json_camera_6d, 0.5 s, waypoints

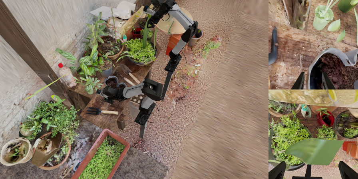R 132 -526 1465, -42 23 88, 47 -77 43, 95. L -218 56 1428, -56 5 83, 29 -92 25, 33. Camera 1361, 0 -47 -88
{"right": {"position": [0.132, -0.526, 1.465], "rotation": [-0.776, -0.591, -0.219, 0.468, -0.773, 0.429], "gripper": 0.095}, "left": {"position": [-0.218, 0.056, 1.428], "rotation": [-0.779, -0.379, -0.500, 0.287, -0.924, 0.253], "gripper": 0.033}}

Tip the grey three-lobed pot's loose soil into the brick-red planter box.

{"right": {"position": [0.132, -0.526, 1.465], "rotation": [-0.776, -0.591, -0.219, 0.468, -0.773, 0.429], "gripper": 0.095}, "left": {"position": [-0.218, 0.067, 1.449], "rotation": [-0.777, -0.387, -0.496, 0.298, -0.921, 0.251], "gripper": 0.000}}
